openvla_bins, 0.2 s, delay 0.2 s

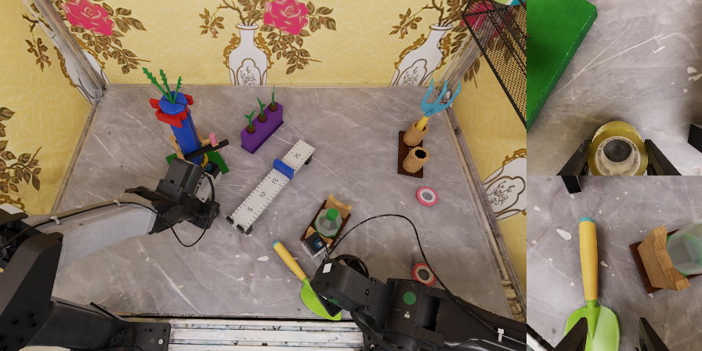R 127 208 630, -27 1 96, 80 -55 24, 44. L -144 85 763, 25 12 96, 88 40 -27, 48. Camera 726, -2 -49 -87

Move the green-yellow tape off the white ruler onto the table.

125 132 128 125 128 127 127 128 128 128 128 128 128 11
